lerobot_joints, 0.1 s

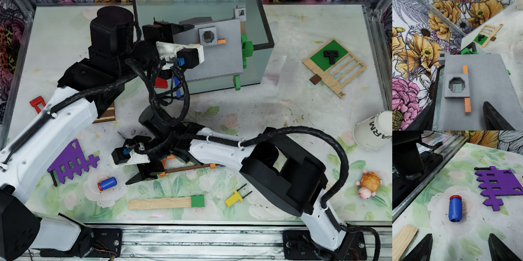R joints 57 127 79 2 -46 -38, 182 200 49, -34 80 -49, 91 41 3, 68. L joints -25 91 76 -8 29 64, 400 28 288, 52 -78 -34, -66 -12 -74, 61. Camera -1 3 844, 34 2 -94, 1 -100 -2
{"right_j1.pos": 56.8, "right_j2.pos": 127.2, "right_j3.pos": 79.3, "right_j4.pos": 1.8, "right_j5.pos": -46.4, "right_j6.pos": -38.4, "right_grip.pos": 72, "left_j1.pos": -24.9, "left_j2.pos": 90.6, "left_j3.pos": 75.8, "left_j4.pos": -8.0, "left_j5.pos": 29.5, "left_j6.pos": 63.6, "left_grip.pos": 65}

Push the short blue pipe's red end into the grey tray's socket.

{"right_j1.pos": 57.1, "right_j2.pos": 128.0, "right_j3.pos": 79.3, "right_j4.pos": 1.5, "right_j5.pos": -47.2, "right_j6.pos": -38.5, "right_grip.pos": 72, "left_j1.pos": -24.9, "left_j2.pos": 90.6, "left_j3.pos": 75.8, "left_j4.pos": -8.0, "left_j5.pos": 29.5, "left_j6.pos": 63.6, "left_grip.pos": 65}
